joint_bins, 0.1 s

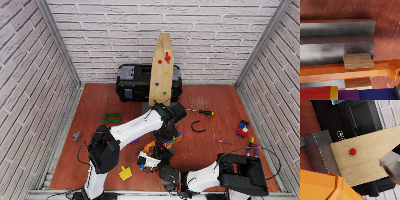R joints 80 101 32 59 63 -60, 215 25 142, 96 28 -9, 18 -32 93, 23. L joints -52 113 102 -71 1 -80, 247 -20 129, 6 -12 -99, 46 -88 13, 0. Camera -116 65 887, 63 -1 -78, 1 -100 1

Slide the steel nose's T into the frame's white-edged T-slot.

129 125 126 126 129 130 46 128 128 128 128 128 128 0
